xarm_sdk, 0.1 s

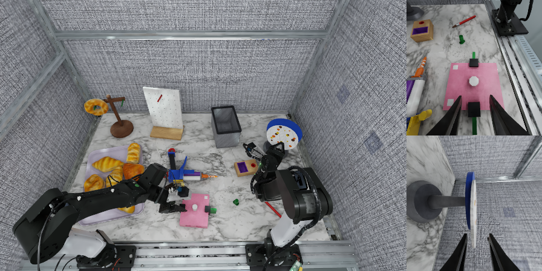R 383 -380 160, 81 -58 -2, 1 -3 100, 36. L 167 26 80, -7 -76 -64, -100 9 1, 44. Camera -128 -44 878, 63 -1 -78, -1 -100 0
right.set_servo_cartesian([383.4, -379.7, 159.6, 91.3, -1.2, 54.5])
right.set_gripper_position(324)
left.set_servo_cartesian([166.7, 25.9, 80.2, 179.5, -50.0, -94.8])
left.set_gripper_position(401)

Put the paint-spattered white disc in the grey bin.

right.set_servo_cartesian([395.6, -383.1, 154.1, 92.1, -0.2, 55.1])
right.set_gripper_position(328)
left.set_gripper_position(400)
